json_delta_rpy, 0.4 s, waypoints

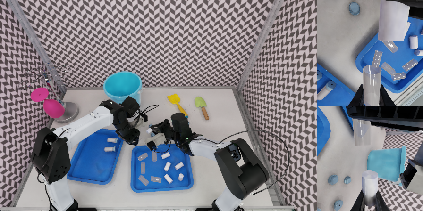R 354 -27 131, 50 75 -43, 33 29 90, 16. L 288 59 119, -5 -25 -97, -66 -72 22, 22. Camera -124 -63 881, 64 1 -77, 0 -100 -1

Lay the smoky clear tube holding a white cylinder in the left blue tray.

{"right": {"position": {"x": -5.8, "y": 17.8, "z": 0.5}, "rotation": {"roll": -0.6, "pitch": -2.0, "yaw": 1.7}, "grip": 0.14}, "left": {"position": {"x": -0.1, "y": -3.4, "z": 10.5}, "rotation": {"roll": -1.4, "pitch": 0.4, "yaw": 0.0}, "grip": 0.19}}
